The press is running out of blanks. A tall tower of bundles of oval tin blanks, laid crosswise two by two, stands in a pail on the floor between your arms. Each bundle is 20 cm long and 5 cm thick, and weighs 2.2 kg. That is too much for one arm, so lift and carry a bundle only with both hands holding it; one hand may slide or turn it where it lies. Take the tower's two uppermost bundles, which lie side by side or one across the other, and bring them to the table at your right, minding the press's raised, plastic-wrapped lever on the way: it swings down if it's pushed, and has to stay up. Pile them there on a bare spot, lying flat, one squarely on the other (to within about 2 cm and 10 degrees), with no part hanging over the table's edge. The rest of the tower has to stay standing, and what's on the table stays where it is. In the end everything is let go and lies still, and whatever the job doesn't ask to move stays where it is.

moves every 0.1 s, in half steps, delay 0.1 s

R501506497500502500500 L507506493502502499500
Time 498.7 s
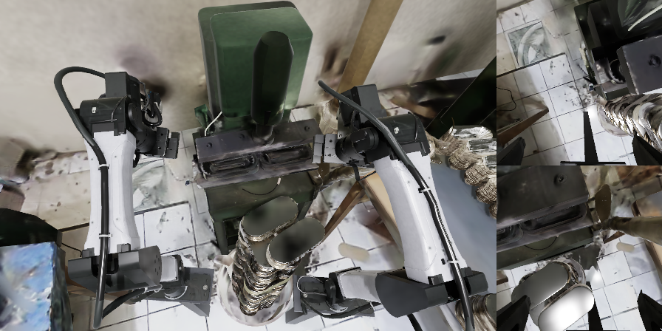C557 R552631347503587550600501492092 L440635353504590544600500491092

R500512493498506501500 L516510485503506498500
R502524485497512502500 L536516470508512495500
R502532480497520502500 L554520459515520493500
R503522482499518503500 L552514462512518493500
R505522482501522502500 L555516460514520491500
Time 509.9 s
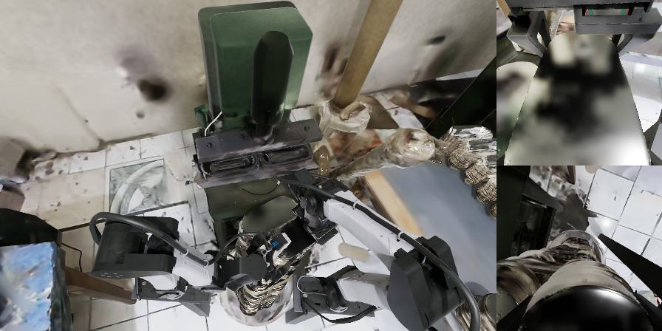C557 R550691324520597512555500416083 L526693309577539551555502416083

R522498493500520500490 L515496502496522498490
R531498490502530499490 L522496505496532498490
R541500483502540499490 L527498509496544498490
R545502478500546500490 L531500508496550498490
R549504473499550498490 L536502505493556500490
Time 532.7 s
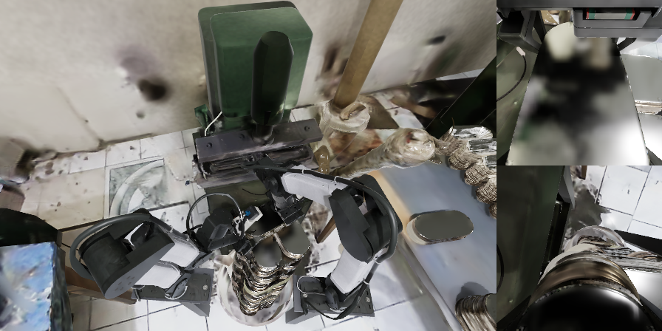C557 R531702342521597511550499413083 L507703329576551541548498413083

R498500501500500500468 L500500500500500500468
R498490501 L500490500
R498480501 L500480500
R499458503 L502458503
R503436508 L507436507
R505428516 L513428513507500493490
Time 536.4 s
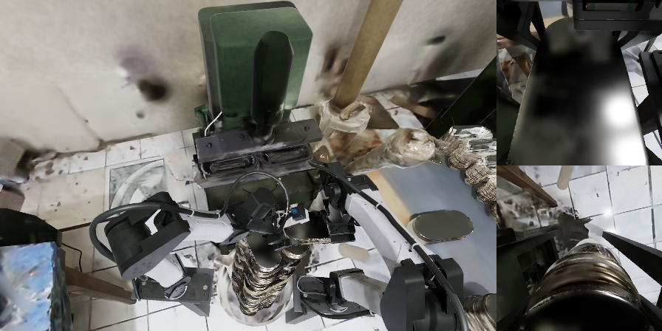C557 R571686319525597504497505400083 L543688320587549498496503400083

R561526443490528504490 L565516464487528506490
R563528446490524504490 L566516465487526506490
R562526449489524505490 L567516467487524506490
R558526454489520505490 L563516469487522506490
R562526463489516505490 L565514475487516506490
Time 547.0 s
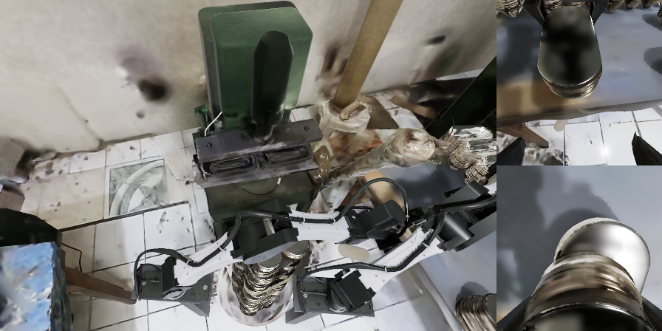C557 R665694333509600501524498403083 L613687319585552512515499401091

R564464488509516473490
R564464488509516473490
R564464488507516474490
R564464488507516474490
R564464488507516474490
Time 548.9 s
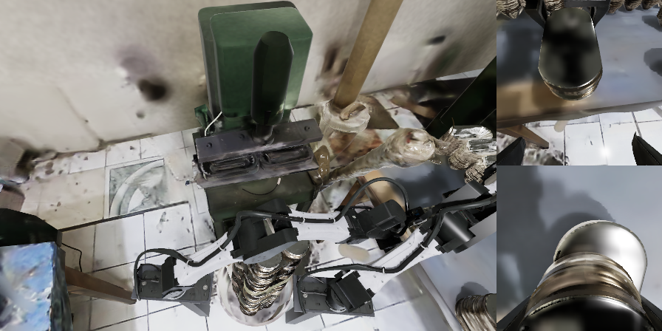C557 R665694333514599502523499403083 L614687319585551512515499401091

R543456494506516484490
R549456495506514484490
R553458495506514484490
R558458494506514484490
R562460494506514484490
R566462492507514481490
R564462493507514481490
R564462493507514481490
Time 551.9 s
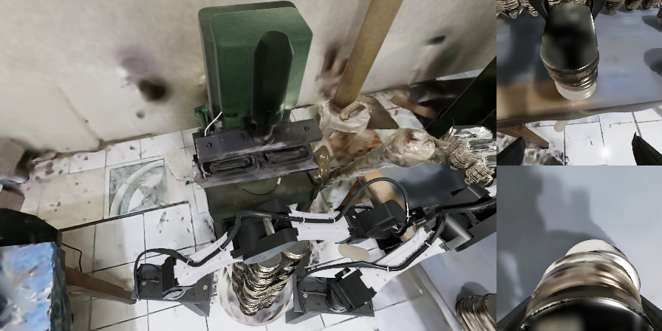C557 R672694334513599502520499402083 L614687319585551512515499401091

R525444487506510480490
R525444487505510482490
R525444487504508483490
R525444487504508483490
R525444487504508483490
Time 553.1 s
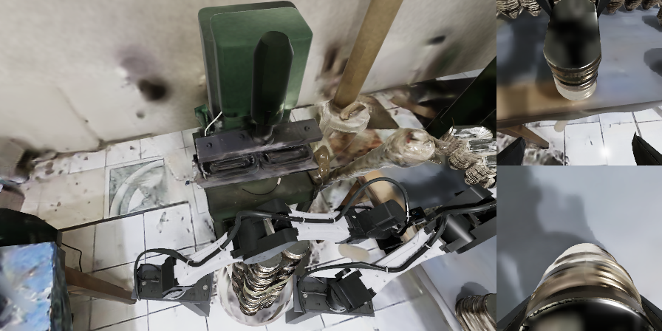C557 R674691331518598501515498401083 L614687319585551512515499401091

R508472509505498492490
R506478513506496494490
R505484511505496497490
R505488511
R502492511
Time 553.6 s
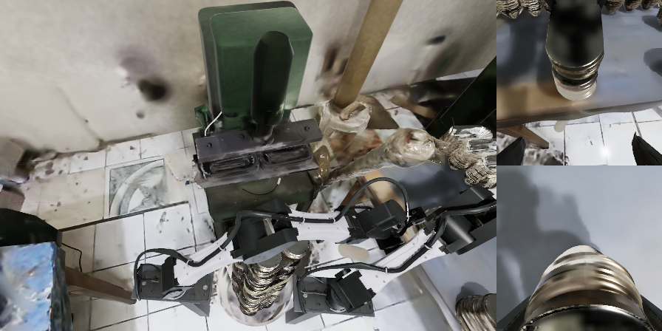C557 R675687331522598502516499401083 L614687319585551512515499401091

R498500508
R494504506
R494506506
R494506506
R486508504
R479510501
R474514500
R470520498
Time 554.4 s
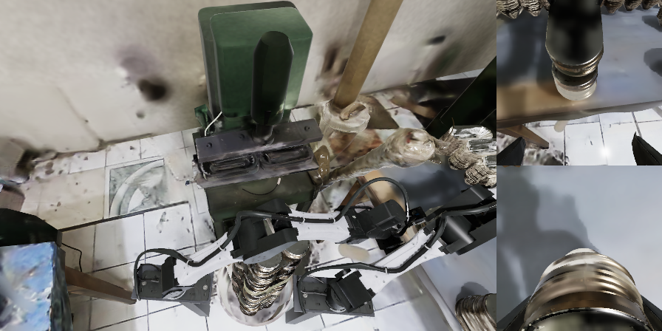C557 R675686331524597503516499401083 L614687319585551512515499401091

R472530497499502506490
R475538497498502508490
R477546498496502509490
R482554497495502510490
R482554497496502512490
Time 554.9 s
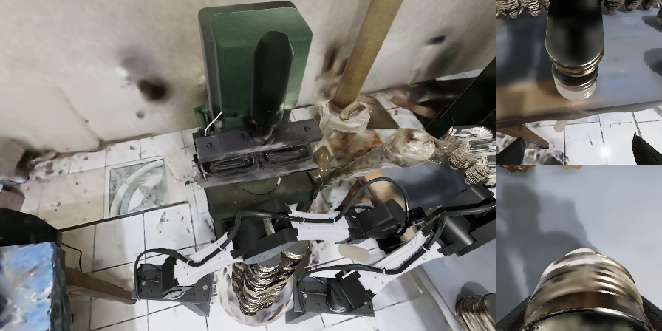C557 R675685331526596505516500401083 L614687319585551512515499401091

R483560499496500512490
R485564498496500512490
R485564498494502513490
R485562498494502513490
R485562498494502513490
R485562498496502512490
R485562498496502512490
R485562498494502513490
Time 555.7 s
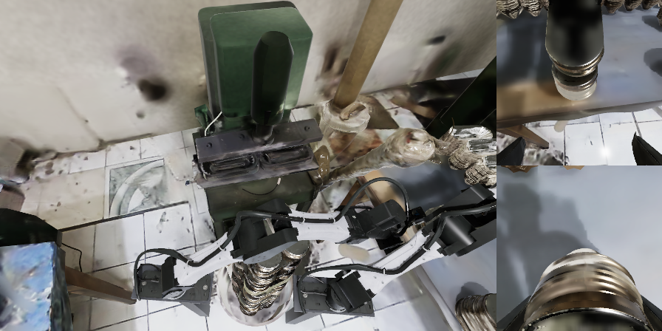C557 R675686331527596506517501401083 L614687319585551512515499401091

R483558496494502513490
R483554496494502513490
R483550496494502513490
R483544496494502513490
R489538498495500510490
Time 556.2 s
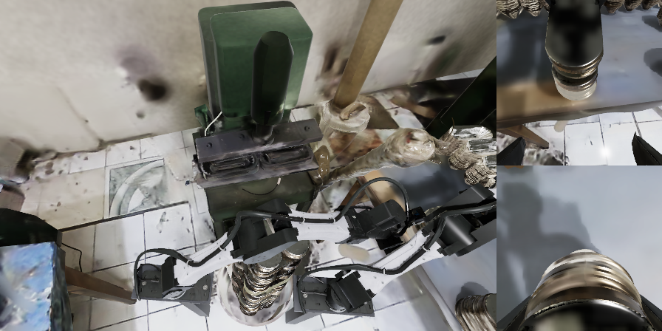C557 R675688331526597505516501401083 L614687319585551512515499401091

R489532498495500508490
R490522499497500507490
R493512500
R498504501
R501496502
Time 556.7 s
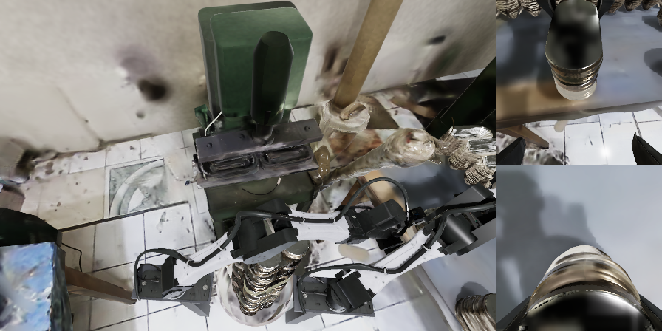C557 R673693331522598503515500401083 L614687319585551512515499401091

R501496502
R493506500
R483516496
R482520495
R482518495
R482516495499500506514
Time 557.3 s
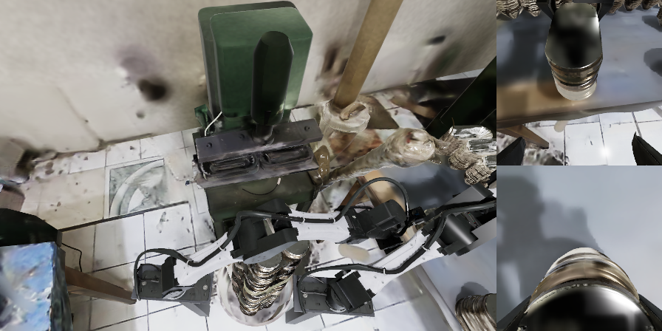C557 R673693331525597503515500401083 L614687319585551512515499401091

R482516495499500506509
R482508495499500506508
R486506492497502507500
R489488490495502508500
R494468490497502507500
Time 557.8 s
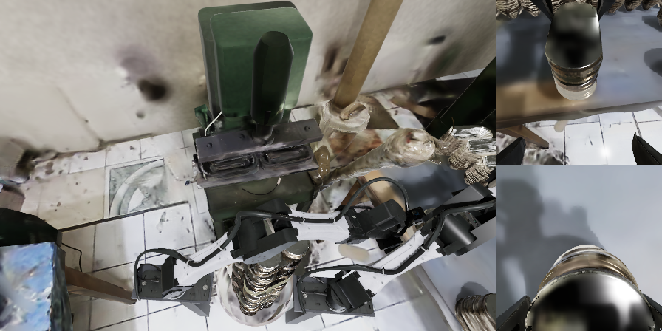C557 R671691331523597503516499401091 L614687319585551512515499401091

R508450497
R508448497
R507464496
R507486496
R503512493497502507500
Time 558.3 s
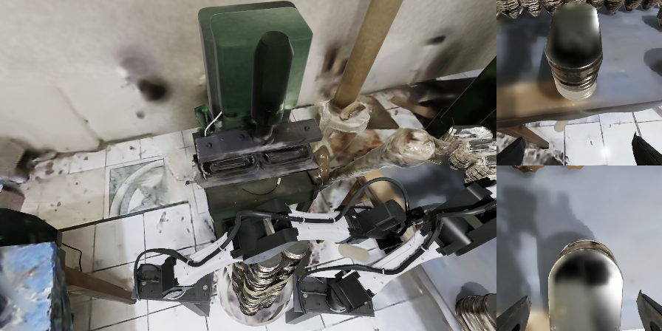C557 R672675331526596505516501401091 L614687319585551512515499401091

R503526493495502508500
R500536493496502509500
R500540493495502510500
R500540493495502510500
R500540493495502510500
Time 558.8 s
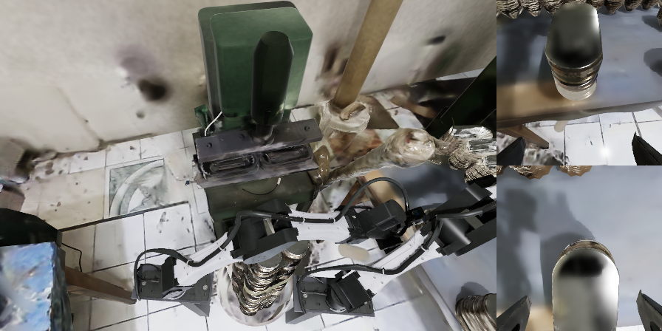C557 R672674331527596505516501401091 L614687319585551512515499401091

R501542494496502509500
R500536493495502508500
R498522494497502507500
R498512494
R498506497
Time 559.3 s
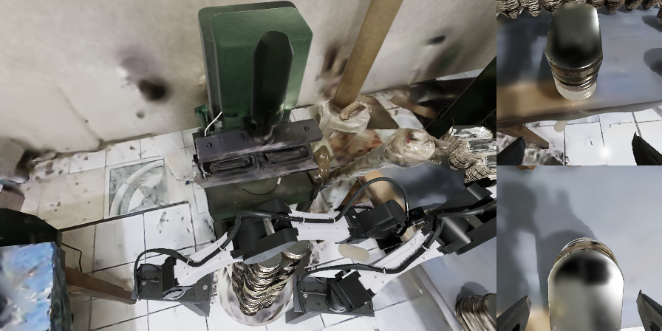C557 R672679331522597503515499401091 L614687319585551512515499401091

hold
hold
hold
hold
hold
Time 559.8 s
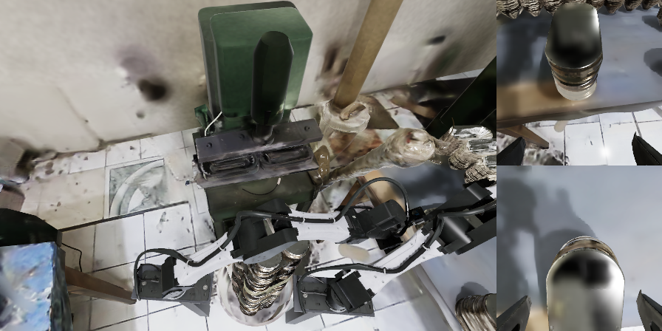C557 R672679331522598503515499401091 L614687319585551512515499401091

hold
hold
hold
hold
hold
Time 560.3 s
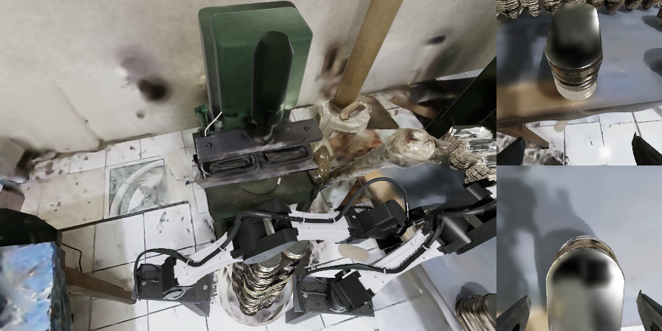C557 R672679331522598503515499401091 L614687319585551512515499401091

hold
hold
hold
hold
hold
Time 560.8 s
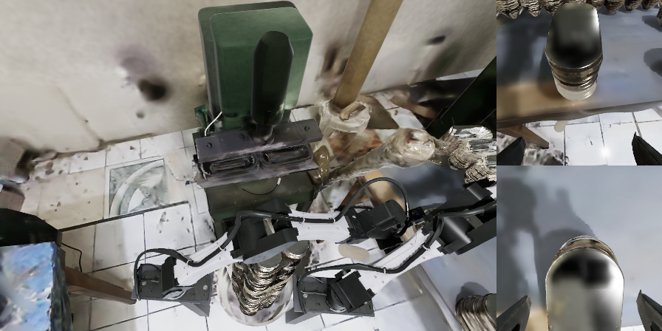C557 R672679331522598503515499401091 L614687319585551512515499401091

done
